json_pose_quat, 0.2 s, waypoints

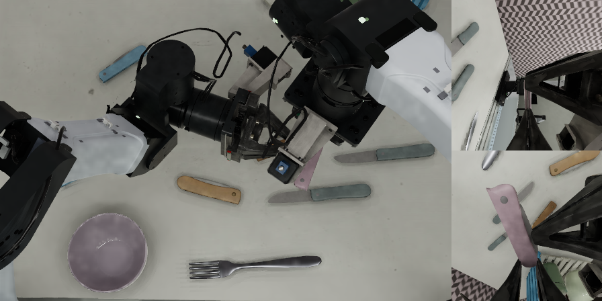R 269 -121 161, 4 0 -100, 57 82 2, 20. L 243 -83 152, -34 -94 -4, -4 -2 100, 1. Camera -2 -3 853, 32 1 -95, 1 -100 -1
{"right": {"position": [0.269, -0.121, 0.161], "rotation": [0.021, 0.301, 0.953, 0.006], "gripper": 0.020}, "left": {"position": [0.243, -0.083, 0.152], "rotation": [0.686, 0.707, -0.135, -0.108], "gripper": 0.001}}

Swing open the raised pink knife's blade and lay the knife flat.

{"right": {"position": [0.270, -0.121, 0.161], "rotation": [0.021, 0.300, 0.954, 0.006], "gripper": 0.000}, "left": {"rotation": [0.686, 0.707, -0.135, -0.109], "gripper": 0.000}}
